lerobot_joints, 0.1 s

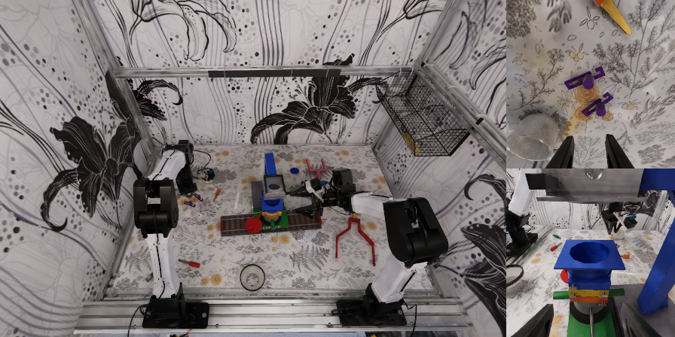R joints 9 102 52 3 -77 -47, 325 -89 158, -1 99 -16, 100 1 0, 66. L joints 2 126 105 -68 -3 67, 429 325 75, 2 8 -100, -92 -40 -5, 31. Camera -129 58 897, 64 0 -77, -1 -100 -1
{"right_j1.pos": 9.4, "right_j2.pos": 102.5, "right_j3.pos": 52.2, "right_j4.pos": 2.6, "right_j5.pos": -77.2, "right_j6.pos": -47.2, "right_grip.pos": 73, "left_j1.pos": 2.3, "left_j2.pos": 125.9, "left_j3.pos": 104.9, "left_j4.pos": -68.1, "left_j5.pos": -2.8, "left_j6.pos": 66.7, "left_grip.pos": 34}

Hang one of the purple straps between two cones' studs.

{"right_j1.pos": 9.4, "right_j2.pos": 102.5, "right_j3.pos": 52.2, "right_j4.pos": 2.6, "right_j5.pos": -77.2, "right_j6.pos": -47.2, "right_grip.pos": 74, "left_j1.pos": 2.3, "left_j2.pos": 127.2, "left_j3.pos": 105.0, "left_j4.pos": -70.5, "left_j5.pos": -3.7, "left_j6.pos": 66.8, "left_grip.pos": 34}
